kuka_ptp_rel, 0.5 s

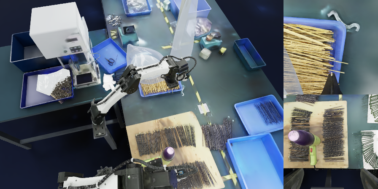R joints -9 73 92 -80 -4 -8, 269 -225 304, 47 0 -88, -1 -100 0, 93. L joints 13 141 130 -70 1 10, 501 305 68, 15 1 -99, 5 -100 -1, 0. Camera 173 -254 1087, 11 47 -88, 97 -23 0

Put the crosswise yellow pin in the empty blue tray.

R: GRIP(94.0)
L: PTP_REL {A1 -0.25, A2 -13.93, A3 -18.65, A4 4.30, A5 -0.11, A6 -3.19}
L: GRIP(0.0)
